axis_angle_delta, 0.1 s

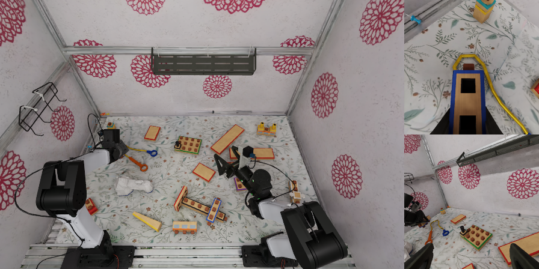R 329 -151 212, 82 57 10, 57 -79 -23, 92. L 447 363 69, 60 30 -74, 60 -78 17, 31. Camera -130 -65 890, 63 1 -77, 0 -100 -1

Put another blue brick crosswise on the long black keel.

right position: -1.9 2.9 2.1; rotation: 0.32 0.05 0.95 9.9
left position: 1.3 -4.6 3.4; rotation: -0.76 -0.55 -0.34 10.9; gripper: 0.0
